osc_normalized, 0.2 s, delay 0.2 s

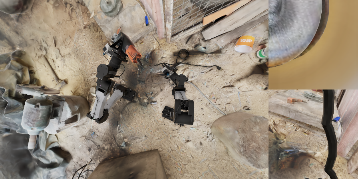R 311 4 128, 46 87 -18, 87 -40 28, 11. L 299 213 466, 100 -7 2, 0 34 94, 55. Camera 167 -50 1118, -11 18 -98, 39 -90 -21

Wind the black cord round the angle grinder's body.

[-0.051, -0.094, 0.024, -0.026, 0.004, 0.002, -0.49, 0.000, 0.000, 0.000, 0.000, 0.000, 0.000, 0.71]
